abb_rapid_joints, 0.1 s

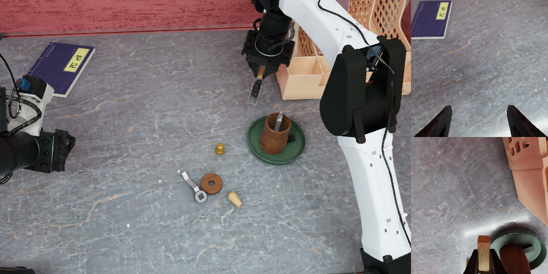R joints 18 140 138 -84 -2 38, 462 -151 108, 7 6 -100, -34 -94 -8, 12. L joints -6 50 40 -36 6 6, 264 261 164, 67 -18 -72, -25 -97 0, 64. Camera -117 4 714, 56 -3 -83, -5 -100 0
T_ROB_R: MoveAbsJ [17.6,139.8,138.3,-83.9,-2.1,37.9], vmax, fine, tool0;
T_ROB_R: g_MoveTo 11.8;
T_ROB_L: MoveAbsJ [-6.1,49.6,39.7,-36.4,5.8,6.0], vmax, fine, tool0;
T_ROB_L: g_MoveTo 64.4;

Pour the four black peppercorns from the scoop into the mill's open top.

T_ROB_R: MoveAbsJ [16.0,137.4,137.9,-88.4,-4.3,19.9], vmax, fine, tool0;
T_ROB_R: g_MoveTo 0.0;
T_ROB_L: g_MoveTo 63.3;
